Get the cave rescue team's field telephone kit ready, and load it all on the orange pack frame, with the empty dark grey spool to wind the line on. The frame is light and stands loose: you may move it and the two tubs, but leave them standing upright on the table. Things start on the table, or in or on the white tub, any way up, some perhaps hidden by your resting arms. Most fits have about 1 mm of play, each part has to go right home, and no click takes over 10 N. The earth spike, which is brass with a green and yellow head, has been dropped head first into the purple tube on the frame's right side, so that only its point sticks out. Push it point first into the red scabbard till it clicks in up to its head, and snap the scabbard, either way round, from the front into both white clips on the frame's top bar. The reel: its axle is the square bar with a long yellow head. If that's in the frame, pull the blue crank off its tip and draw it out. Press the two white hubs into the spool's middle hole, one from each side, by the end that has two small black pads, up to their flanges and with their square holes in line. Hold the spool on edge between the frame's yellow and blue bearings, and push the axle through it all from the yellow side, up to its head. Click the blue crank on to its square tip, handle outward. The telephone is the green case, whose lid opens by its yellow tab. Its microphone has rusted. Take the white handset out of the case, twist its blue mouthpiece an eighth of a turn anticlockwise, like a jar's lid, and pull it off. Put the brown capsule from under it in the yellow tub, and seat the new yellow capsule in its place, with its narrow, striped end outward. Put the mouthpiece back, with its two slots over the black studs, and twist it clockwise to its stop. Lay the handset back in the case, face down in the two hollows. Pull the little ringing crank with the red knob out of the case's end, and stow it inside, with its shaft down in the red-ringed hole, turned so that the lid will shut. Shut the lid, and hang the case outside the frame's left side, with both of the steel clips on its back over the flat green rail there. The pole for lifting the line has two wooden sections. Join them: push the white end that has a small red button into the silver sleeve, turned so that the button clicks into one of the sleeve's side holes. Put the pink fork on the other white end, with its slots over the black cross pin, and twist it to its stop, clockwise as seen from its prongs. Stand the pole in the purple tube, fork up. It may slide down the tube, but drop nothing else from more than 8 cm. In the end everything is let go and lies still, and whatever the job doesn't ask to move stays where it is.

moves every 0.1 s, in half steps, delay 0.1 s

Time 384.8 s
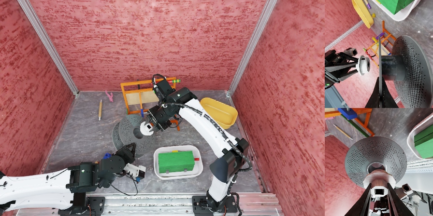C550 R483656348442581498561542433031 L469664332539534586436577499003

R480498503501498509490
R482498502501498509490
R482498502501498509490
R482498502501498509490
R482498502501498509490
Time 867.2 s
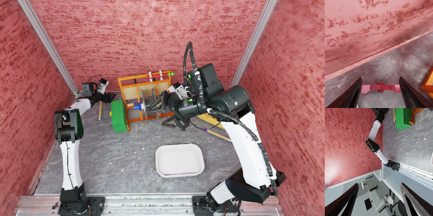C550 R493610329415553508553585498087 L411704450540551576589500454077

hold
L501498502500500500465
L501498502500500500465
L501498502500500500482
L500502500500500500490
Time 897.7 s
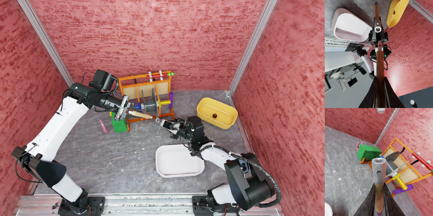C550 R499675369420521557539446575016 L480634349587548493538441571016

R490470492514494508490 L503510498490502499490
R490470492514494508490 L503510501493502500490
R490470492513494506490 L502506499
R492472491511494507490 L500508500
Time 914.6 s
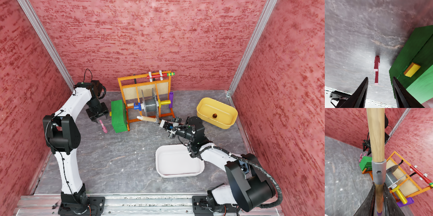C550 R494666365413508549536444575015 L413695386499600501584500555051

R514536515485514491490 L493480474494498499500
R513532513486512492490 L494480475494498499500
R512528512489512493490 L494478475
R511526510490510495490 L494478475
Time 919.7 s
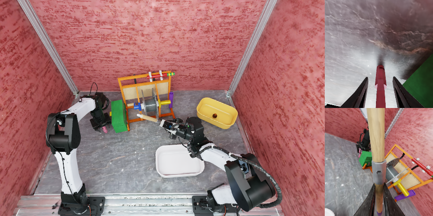C550 R496671367416515553539448576015 L412715383499600498585502552051

L498504501
hold
hold
hold
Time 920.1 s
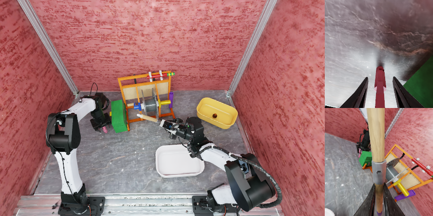C550 R496671367416515553539448576015 L412715383499600499585502552051

L499502498498498497460
L499502498498498497460
L499502498499498498478
L499502498499500498490
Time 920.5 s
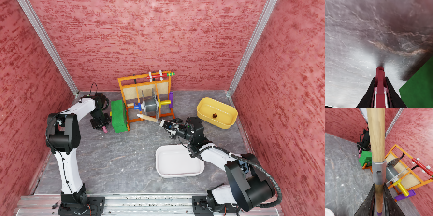C550 R496671367416515553539448576015 L412715383499600498585501553020

L499502498499500498490
L499502498499500498490
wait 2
L499476498
L499452498
L499430498
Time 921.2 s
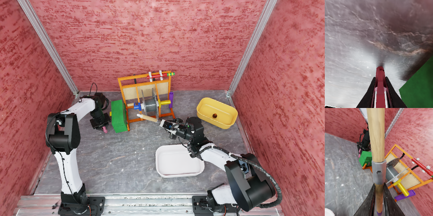C550 R496671367416515553539448576015 L412715383500600498585501552020

L501412502
L502408499
L503406493
L503428489
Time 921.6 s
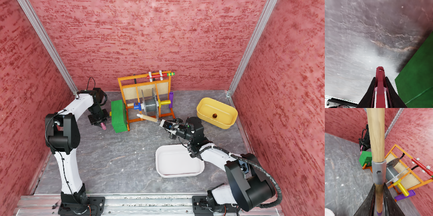C550 R496671367416515553539448576015 L412706384500600498585501553020

L503448489
L502466487
L502468492
L502468499
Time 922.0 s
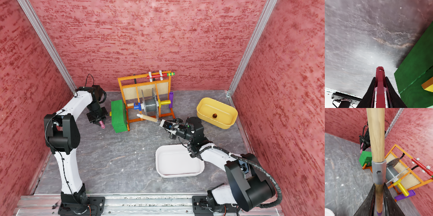C550 R496671367416515553539448576015 L412702383500600495585503553020

L503468501506500499490
L503468501506500499490
L503468501506500499490
L501468502506500499490
L501468502506500499490
L502468503507500500490
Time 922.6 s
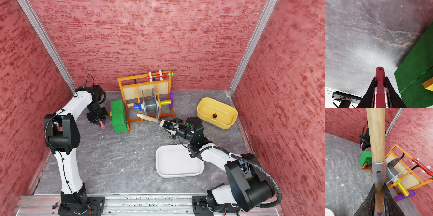C550 R496671367416515553539448576015 L412702383500600495585503552020

L502470503507500500490
L502470503507500500490
L500470504507500500490
L502470503507500500490
L502470503507500500490
L502472503507500500490
L500472504507500500490
L500472504507500500490
L502472503507500500490
L502472503507500500490
R516520507500508493490 L506432510521498511490
R533542512502516487490 L509394515534496521490
R552564515504522479490 L538352512548496520490
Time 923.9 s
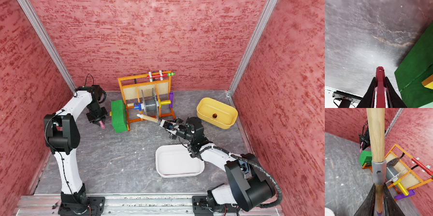C550 R497673367418516554539447575015 L411700383499600496585503553020

R562572516506526475490 L568328508555494513490
R555560513507522477490 L597334490552496496490
R547548511508518479490 L609354478544494484490
R527522509511510487490 L614378461533496473490
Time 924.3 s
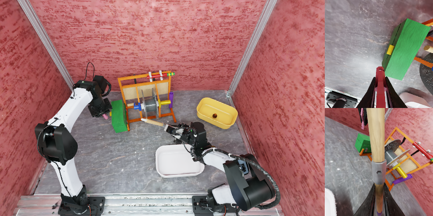C550 R507684368428526564542443571016 L423678383496598520586493551020

R512506509509506492490 L622386454527498464490
R502496508508502498490 L623386441523500458490
R499492506507500500490 L623380429521502454490
R498490504506500501490 L618376416519506451490
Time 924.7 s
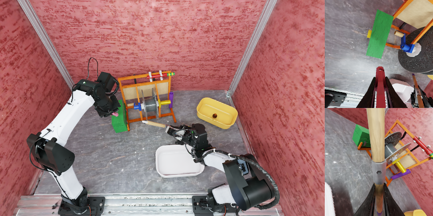C550 R509687369431528567542440568016 L442664375510595530585476547020

R498492504 L612374408517508447490
R498492504 L602378398512510446490
R498492504 L595378390509510445490
R498492504 L582390396505510450490
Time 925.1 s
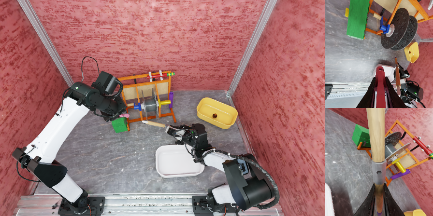C550 R509687369431528567542440568016 L458648361532588535580455540020

R498492504 L569400402502510454490
R497492502 L556438438501506464490
R498494501 L550470467502504473490
R498496501 L537486491503502482490
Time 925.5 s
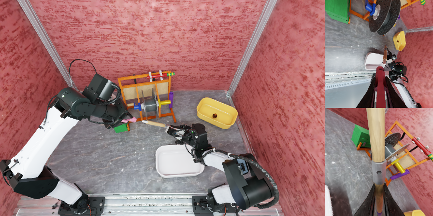C550 R509687369431527567542439567015 L467637347549581533573442536020

L530486503505500485490
L523478507508500486490
L522478505509500488490
L521478504507502489490
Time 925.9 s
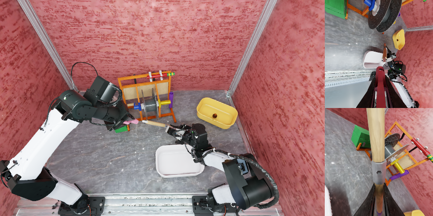C550 R509686369431527567542439567015 L469638346550581531571441538020

L521478504508502490490
L518478503508502490490
L518478503508502490490
L519478505508502490490
L518478506508502490490
L518478506508502490490
L519478505508502490490
L519478505508502490490
L518478506508502490490
R497498499499500503490 L520486509506502491490
R497496499498498504490 L522494512502502492490
R497496499497498507490 L523498514502502492490
R496496498495498508490 L528496516504502491490
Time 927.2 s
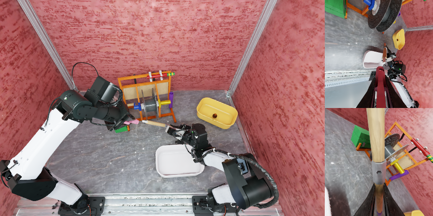C550 R509686370431526568542439567015 L470639346550581531571441538020

R493496497494498509490 L531490516505502490490
R494494494494498509490 L535486519506502487490
R494494494494496509490 L535484519506502487490
R494494494495496508490 L534482517508502486490
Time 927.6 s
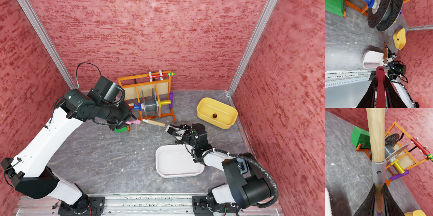C550 R509686370431526567544441568015 L471640347551581529571442538020

R491494494495496508490 L530480514508502486490
R494494494497496507490 L526478512509502488490
R495494496497496507490 L523480511509502488490
R495496496498496504490 L522480510507502489490
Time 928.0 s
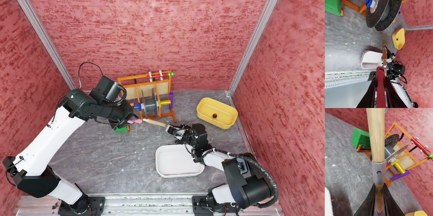C550 R509686369430525567544442568015 L472640348552580530571440538020

R495496496 L522482510507502489490
R495498496 L521482508507502489490
R495496496 L520482509508502490490
R495496496 L520482509506502491490
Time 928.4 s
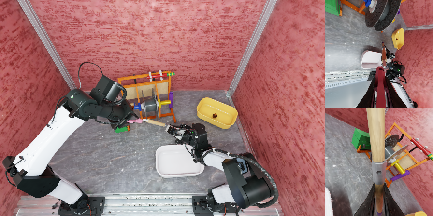C550 R509686369430525567544442568015 L473640348552580530570440538020

R496496498 L519484507506500491490
R496498498 L519484507506500491490
R495498496 L519482507506500491490
R495498496 L519482507508502490490
R496496498 L519482507508502490490
R496496498 L519482507508502490490
R496496498 L519482507508502490490
R496498498 L519482507508502490490
R495498496 L516484507506502491490
R496498498 L511488503503500493490
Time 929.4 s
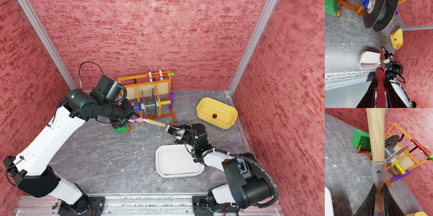C550 R509686369430525566544442569015 L474639349554578531569438537020

R497498499 L507492500
R496498498 L504494500
R496498498 L503494498
R499498498 L503496498
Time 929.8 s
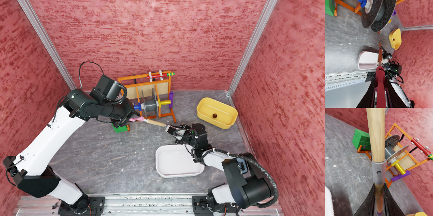C550 R508686369429525566544442569015 L475638350555577532568437537020

L503496498
R497496499 L503496498
R499498498 L503496498
L503496498
L503496498
L502496499
L502496499
L502496499
L502496499
L502496499
L502496499
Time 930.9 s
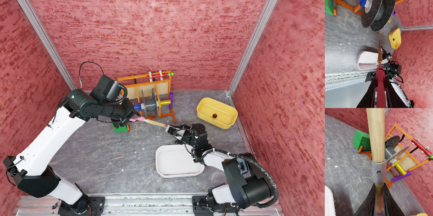C550 R508686369428525565544443570015 L475638349555577532568436537020

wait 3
R501498502498502501490 L506500506
R501500502 L511504510
L512506509499500498490
L513510511
R501500502498500501490 L515516512
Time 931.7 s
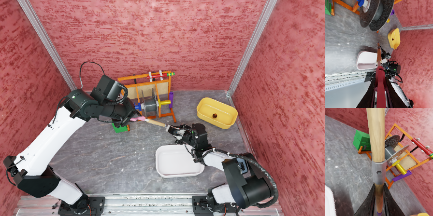C550 R508686369429525565544444570015 L476638350556576532567435536020

L513518513497500502490
L515522512
L512522512495500503490
R496496500499500503490 L511520510
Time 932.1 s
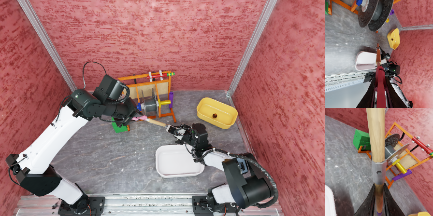C550 R509686369429526565545445571015 L477639351557576532567435536020

R496494500 L507518507
R496492500 L506518506
R496490500 L506518506496500505490
R496490500 L505518504496500505490
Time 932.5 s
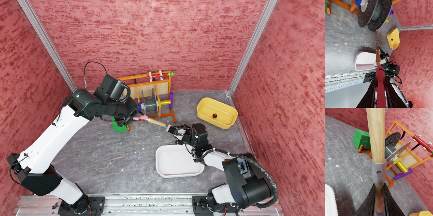C550 R509687369429527565545447571015 L478639352557576532567435536020

R496492500 L505518504496500505490
R496490500 L505518504496500505490
R494490501 L505518504496500505490
R494490501 L505518504496500505490
R497490502 L503516505496500505490
R495486503507498503490 L502514503
R494482501509498504490 L500512500
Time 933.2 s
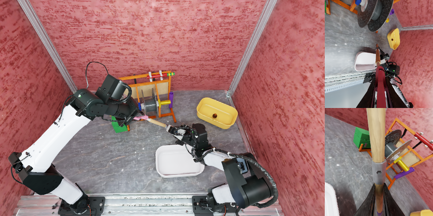C550 R509688369430529565545448572015 L479640352556576532567435537020

R491478501509498504490 L499510498
R492478502509498504490 L498508497
R494478501509498504490 L498508497
R494478501509498504490 L498508497
R492478502509498504490 L498508497
R492478502509498504490 L498508497
R495478503509498504490 L498508497
R495478503509498504490 L498508497
R492478502509498504490 L498508497
R491476501511498503490 L498506497
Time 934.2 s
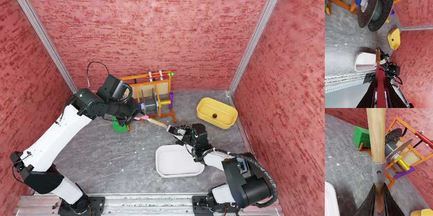C550 R510689369430530565546448572015 L479640353556577532567436537020

R492476502512498504490 L498506497
R495482503508498502490 L497506495
R497488502507498500490 L496506493
R497494499504498500490 L495506491495500503490
R497500499503498498490 L493506493
R497502499 L490498495
L489492493
L489490493499498498490
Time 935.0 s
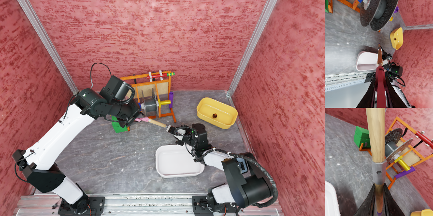C550 R510689369430530565545448573015 L479643352554579529569439538020

L489490493
L489490493
L490488495
L490488495
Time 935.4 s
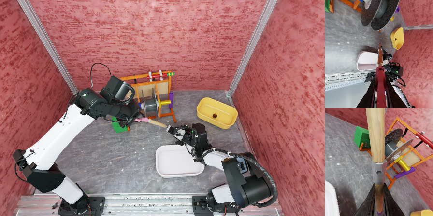C550 R509689369430529565545447572015 L479643352554579528569439539020

L491488496
L491486496
L491486496
L491486496
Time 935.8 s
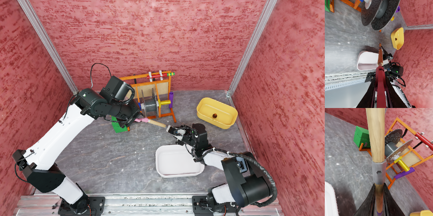C550 R509689369430529565544446572015 L479643352554580528569440539020

L491486496
L491486496
R502504499 L491486496
R502504499 L491486496
L492486495
R502504499 L494486494
R502504499 L494488494
R503504498 L497490495
R503504498 L498494497
R501504497 L499496498
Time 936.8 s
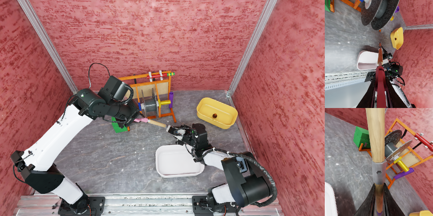C550 R509688369430529565544446572015 L478642351554579529569439539020

R501504497 L498496501
R501504497 L498496501
R502504499 L498496501
R501504497 L500496500
R502504499 L500496500
R502504499 L498496501
R502504499 L498496501
R501504497 L498496501
R501504497 L498496501
R500502500 L504500507
R501498502498502504490 L509506511499498498490
L513508513
R498496501 L517512516
R498494501 L519516519
R498494501499500506490 L521522520498500501490
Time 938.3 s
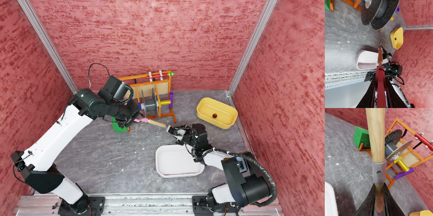C550 R509689369430529565545446572015 L478642351554579528568439540020

R496492500 L522526521
R496490500499498506490 L525530522
R494490499499498506490 L522528521497500502490
R494488499499498506490 L521526520
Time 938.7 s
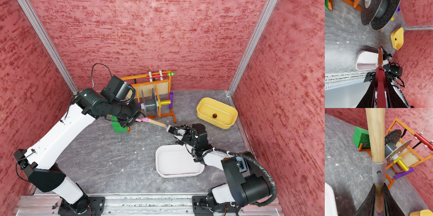C550 R509689369430528565545447572015 L480644352554579528568439541020

R494488499 L520524518
R494488499 L519520516
R494488499 L516518514
R494488499 L516518514
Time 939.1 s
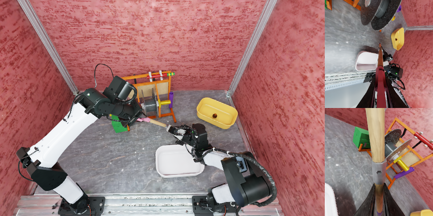C550 R509689369430528565546448572015 L481645353554580527568440541020

R494488499 L515518512
R494488499 L515518512
R494488499 L515518512
R494488499 L515518512
R496488500 L513518511
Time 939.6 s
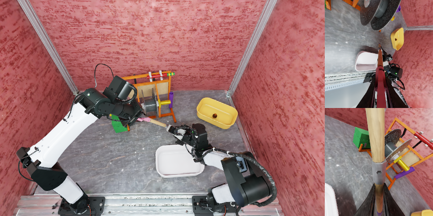C550 R509689369430528565546448572015 L481645353554579528568439541020

R496490500 L513518511
R497490502 L513518511
R497490502 L513518511
R497490502 L513518511
R498490501 L512518509
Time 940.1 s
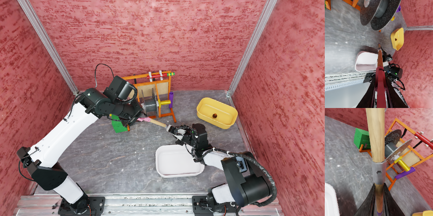C550 R509688369429528565546449573015 L481645354554580528568439541020

R498490501 L509512506
R497486502506498501490 L506510506
R497486502506498501490 L505510504
R497486502506498501490 L505510504
R497486502506498501490 L505508504
R497484502507498503490 L505508504
R497484502507498503490 L505508504
R497484502507498503490 L505508504
R497484502506498501490 L505508504
R497484502507498503490 L505508504
R497484502507498503490 L505508504
R497484502506498501490 L505508504
R497484502507498500490 L505508504509514506490
R497484502507498500490 L505508504516526511490
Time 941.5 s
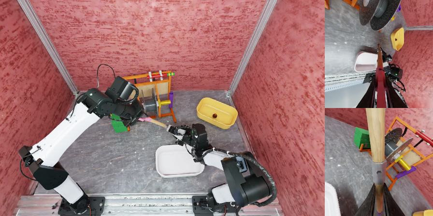C550 R509689369430529565546450573015 L482646354554579527568439541020

R497484502508498502490 L504508502530546519490
R495482503508498502490 L501506502542562523490
R494480501508496502490 L500506500553576529490
R494480501509496504490 L500506500558584533490
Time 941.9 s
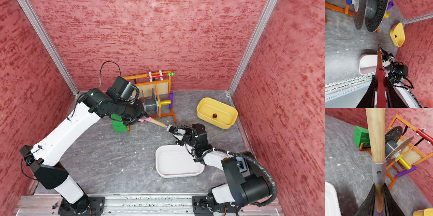C550 R510690369430530565547450573015 L482646355554579527578440518020

R494480501509496504490 L500506500560588533490
R494480501508496502490 L500506500560588533490
R494480501508496502490 L500506500558584533490
R494480501509496504490 L500506500554578530490
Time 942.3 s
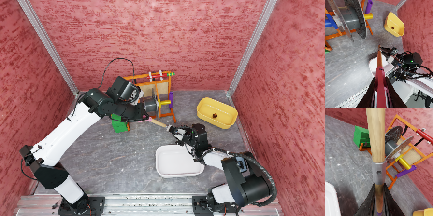C550 R510690369430530565547450573015 L483646355554579527583453470020

R494480501509496504490 L500506500547568527490
R494480501508496502490 L500506500540558523490
R494480501508496502490 L500506500530544519490
R494480501509496504490 L500506500523534514490
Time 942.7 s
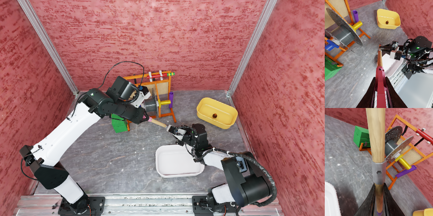C550 R510690369430530565547450573015 L483646355554579527573472437020

R494480501509496504490 L498506501516522511490
R494480501508496502490 L500506500510514508490
R494480501509496504490 L500506500506510506490
R494480501509496504490 L500506500503506505490
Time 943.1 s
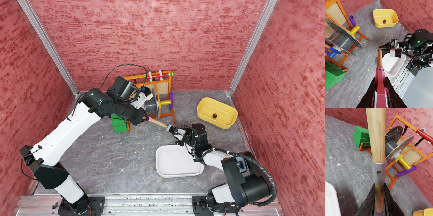C550 R510690369430530565547450573015 L483646355554579527567479429020

R494480501508496502490 L500506500503506505490
R494480501509496504490 L498506501502504503490
R494480501509496504490 L498506501
R494480501508496502490 L500506500
